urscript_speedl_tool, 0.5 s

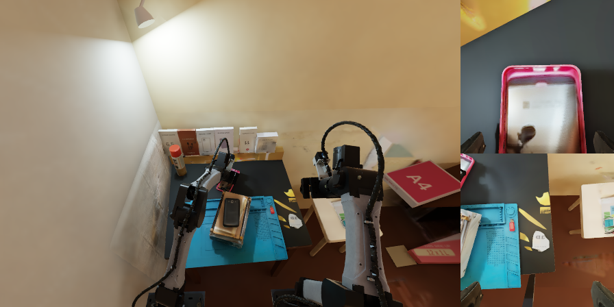R 291 576 371, -2 88 48, 100 0 3, 93. L -18 867 650, 24 82 52, 91 0 -41, 92. Camera 899, -1 73 69, 100 1 0

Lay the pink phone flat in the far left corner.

speedl(in_tool([0.000, 0.000, 0.000, 0.00, 0.00, 0.00]), a=5) # right
rq_move(0) # right
speedl(in_tool([-0.001, 0.001, 0.000, 0.00, -0.01, 0.00]), a=5) # left
rq_move(1) # left
